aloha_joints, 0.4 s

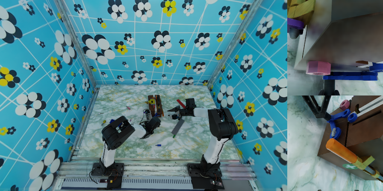R joints 6 111 59 -7 -55 -108, 387 -127 60, 24 84 -48, 67 22 71, 34. L joints -52 111 49 21 -26 -55, 342 -2 26, 76 -25 -60, 6 -89 45, 12. Camera -118 69 883, 64 1 -77, 1 -100 -1
[-0.904, 1.938, 0.853, 0.361, -0.454, -0.966, 0.13, 0.108, 1.945, 1.022, -0.118, -0.957, -1.888, 0.37]

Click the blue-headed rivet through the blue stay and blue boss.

[-0.847, 1.909, 0.726, 0.599, -0.310, -1.026, 0.10, 0.108, 1.945, 1.022, -0.118, -0.957, -1.888, 0.38]
